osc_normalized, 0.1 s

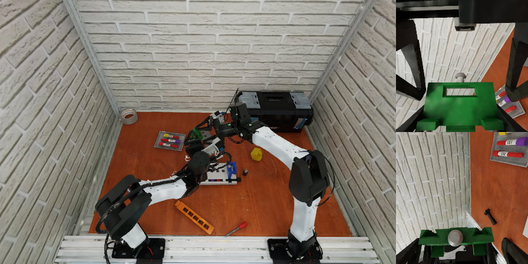R 392 61 237, 3 94 -35, -4 -35 -94, 93. L 377 89 233, 99 10 -5, -2 -33 -95, 76. Camera -118 80 895, 62 0 -78, 0 -100 1

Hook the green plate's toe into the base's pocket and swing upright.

[-0.001, 0.005, -0.007, 0.000, 0.000, 0.000, -0.99, 0.000, 0.000, 0.000, 0.000, 0.000, 0.000, 0.25]
